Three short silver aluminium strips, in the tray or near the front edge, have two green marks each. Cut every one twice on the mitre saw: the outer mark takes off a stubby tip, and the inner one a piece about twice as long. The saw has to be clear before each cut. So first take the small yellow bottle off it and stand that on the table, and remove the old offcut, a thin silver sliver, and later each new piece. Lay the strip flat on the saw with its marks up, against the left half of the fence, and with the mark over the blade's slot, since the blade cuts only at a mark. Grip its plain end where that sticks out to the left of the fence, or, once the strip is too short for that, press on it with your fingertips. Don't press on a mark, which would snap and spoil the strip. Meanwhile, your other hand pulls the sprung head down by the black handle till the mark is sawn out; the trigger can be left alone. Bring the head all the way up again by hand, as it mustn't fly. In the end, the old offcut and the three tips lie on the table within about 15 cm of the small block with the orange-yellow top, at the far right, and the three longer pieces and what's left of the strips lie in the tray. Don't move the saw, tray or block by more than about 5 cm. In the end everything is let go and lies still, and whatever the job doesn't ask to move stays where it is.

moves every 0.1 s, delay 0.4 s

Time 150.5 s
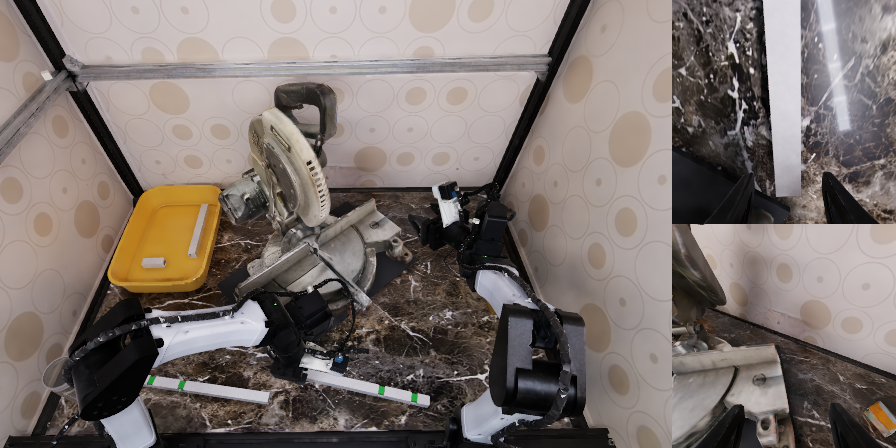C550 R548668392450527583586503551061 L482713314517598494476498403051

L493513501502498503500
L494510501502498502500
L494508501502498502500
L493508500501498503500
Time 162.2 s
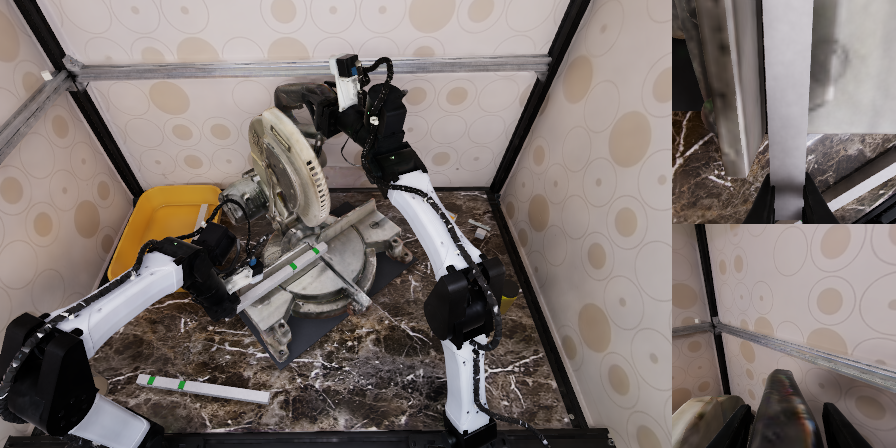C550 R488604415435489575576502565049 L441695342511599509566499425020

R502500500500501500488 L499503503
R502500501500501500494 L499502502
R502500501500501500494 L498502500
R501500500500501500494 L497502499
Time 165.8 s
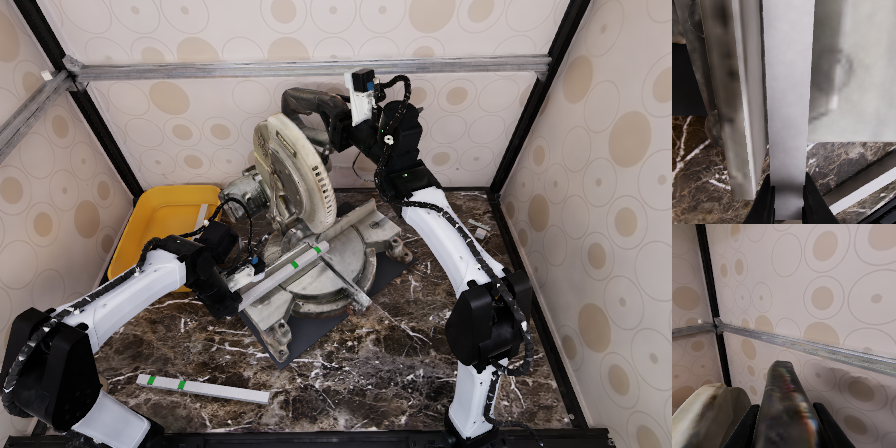C550 R494605407437487577577504564037 L442696343511599508566499425020

R501498503
R501497503
R501497503
R501497503
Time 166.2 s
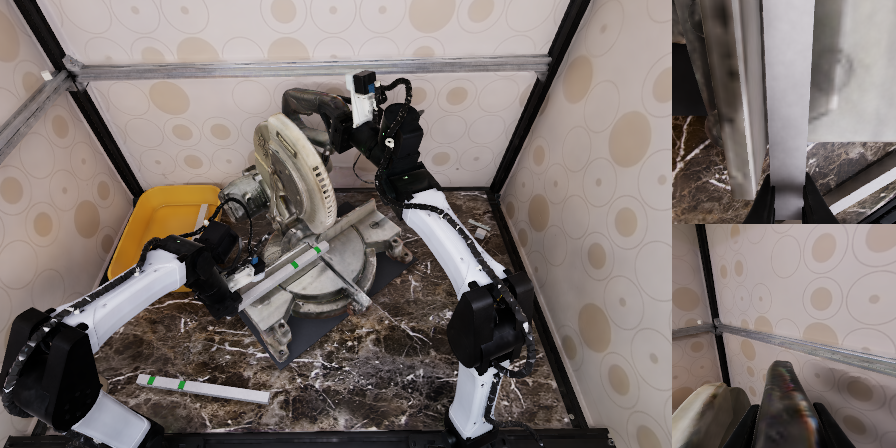C550 R494606407438487577577504563037 L442696343511599508566499425020

R502497503
R502497504
R502497504
R502496504
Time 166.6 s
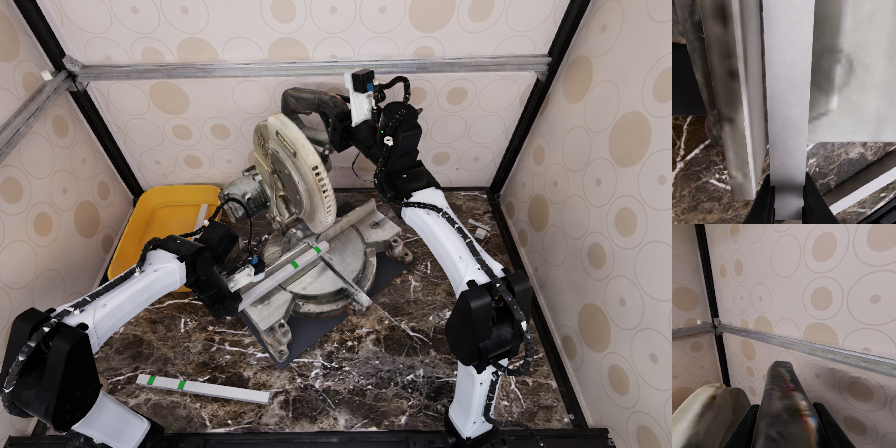C550 R494605407438487577577504563037 L442696343511599508566499425020

R502496504
R503496503
R504497502
R504497501
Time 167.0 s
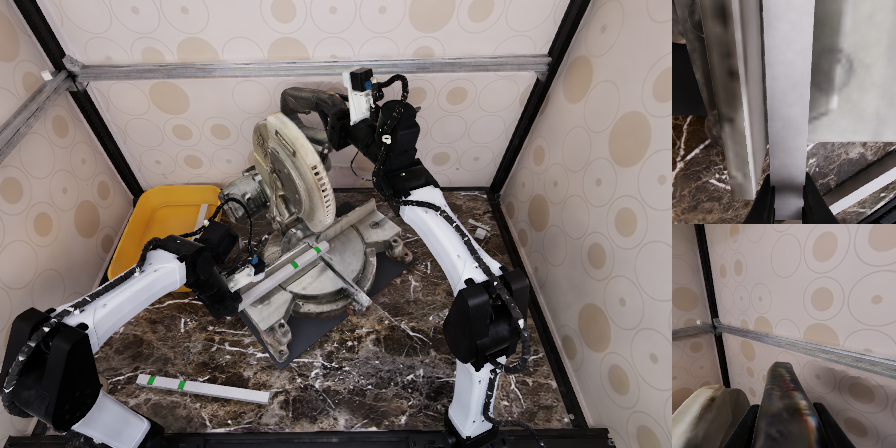C550 R493605408437487577577504563037 L442696343511599508566499425020

R504497501
R507495499
R510494497499499499500
R512492494499498498500
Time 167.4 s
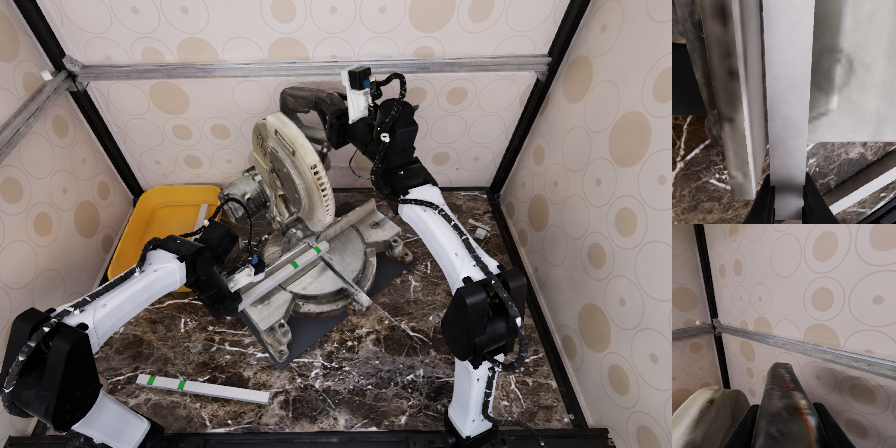C550 R493605409437487577577504563037 L442696343511599508566499425020

R514491492499497498500
R517489490499497497500
R519488487499496497500
R523494481498496496500
R528502476497496496500
R532506470497496496500
R533507468497497496500
R531510468496496496500
R530512469496496497500
R530516468496496497500
R530519467496496497500
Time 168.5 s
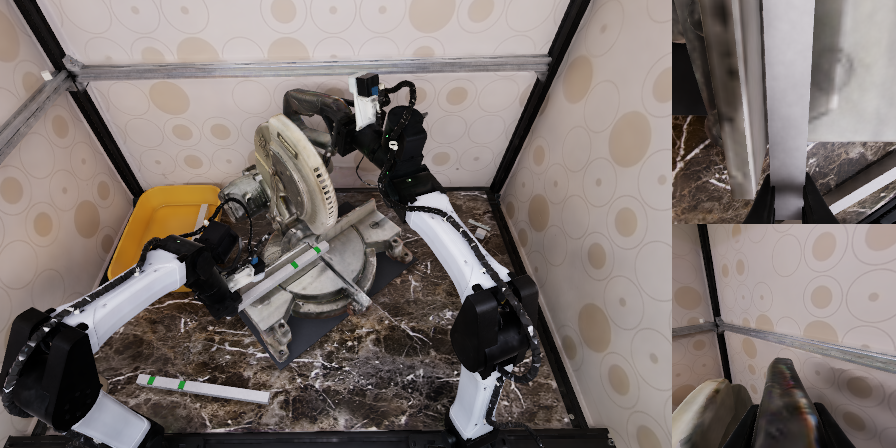C550 R496607404437487577577504564037 L442696343511599508566499425020

R531522466496496497500
R530525466495496497500
R529529466495496498500
R529532466495496498500
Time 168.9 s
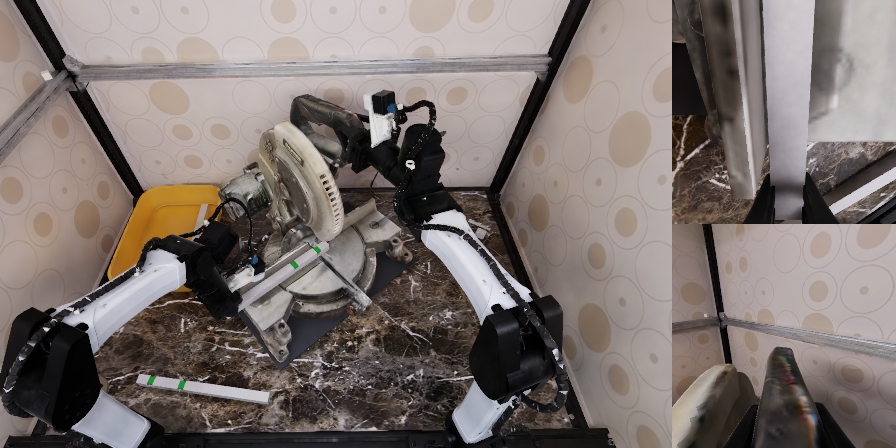C550 R503610396437488576577504564037 L442696343511599508566499425020

R528536467494496498500
R527538468494496498500
R521532475493496499500
R520534476493496499500
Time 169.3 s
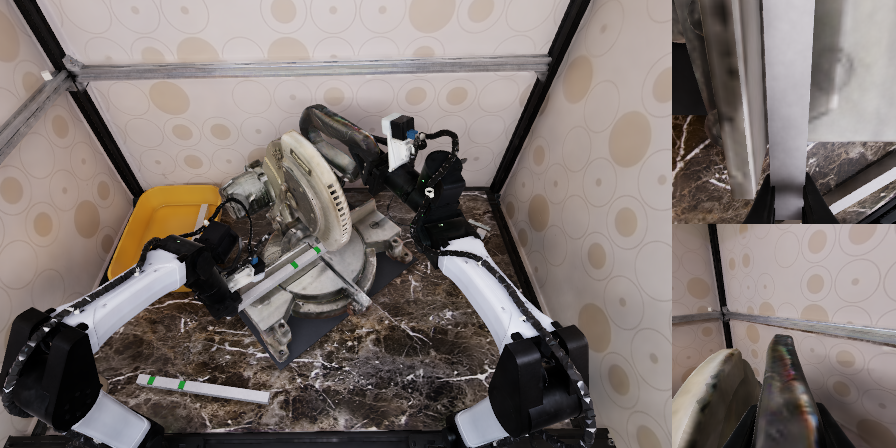C550 R510616387437488577577503564037 L442696343511599508566499425020

R519538476493496499500
R519539476493496499500
R519542476492495499500
R517542478492495500500
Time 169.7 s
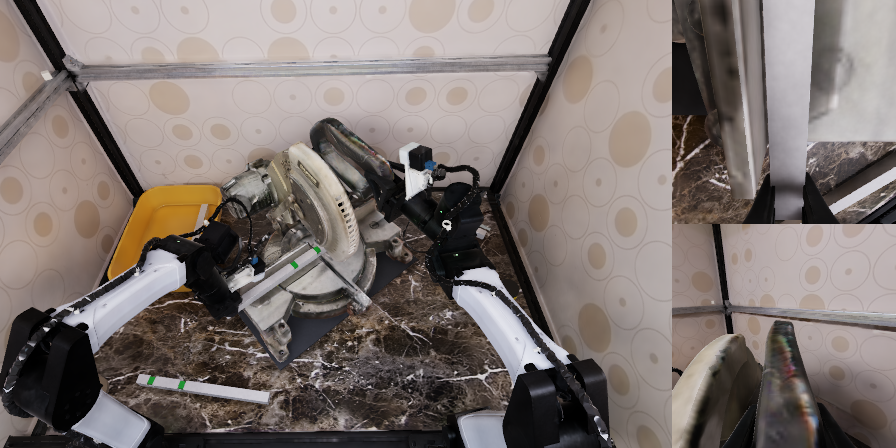C550 R517624379437487577577503564037 L442696343511599508566499425020

R516543479491495500500
R512536484491495500500
R510533487491495500500
R509531488491496500500
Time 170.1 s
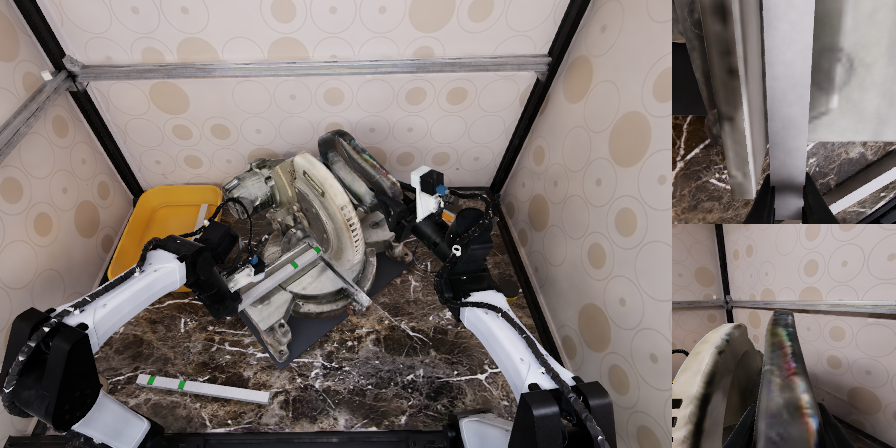C550 R522632372437487577577502564037 L442696343511599508566499425020

R509533488491496500500
R508531489491496500500
R507529491490496501500
R506527492490496501500
